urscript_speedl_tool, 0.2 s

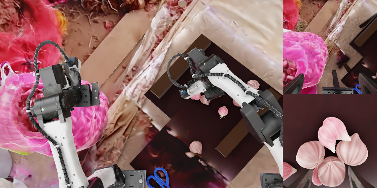R 35 1251 344, 1 100 -2, -32 3 95, 61. L -368 957 278, 1 91 42, 100 0 -2, 94. Camera 1280, -18 95 26, 98 19 0

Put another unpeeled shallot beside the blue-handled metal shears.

speedl(in_tool([0.001, -0.001, 0.002, 0.00, 0.00, 0.00]), a=5) # right
rq_move(91) # right
speedl(in_tool([0.000, 0.000, 0.000, 0.00, 0.00, 0.00]), a=5) # left
rq_move(0) # left
